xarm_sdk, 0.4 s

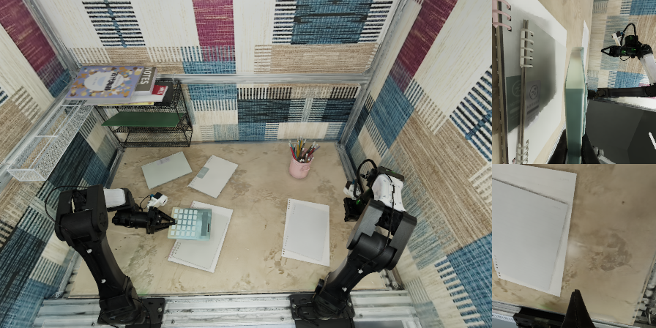R 262 -437 104, 0 21 -98, -8 -97 -21, 0. L 269 205 90, -1 -96 -26, 2 -26 96, 12. Camera -116 -61 905, 63 -1 -78, -2 -100 0
right.set_servo_cartesian([261.8, -437.5, 103.6, -168.0, 0.7, -4.4])
right.set_gripper_position(0)
left.set_servo_cartesian([268.9, 205.4, 89.7, 105.3, 1.3, -0.2])
left.set_gripper_position(103)

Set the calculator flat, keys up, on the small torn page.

right.set_servo_cartesian([261.6, -437.3, 103.7, -167.9, 0.7, -4.4])
left.set_servo_cartesian([270.3, 166.4, 101.1, 105.3, 1.4, -0.6])
left.set_gripper_position(0)
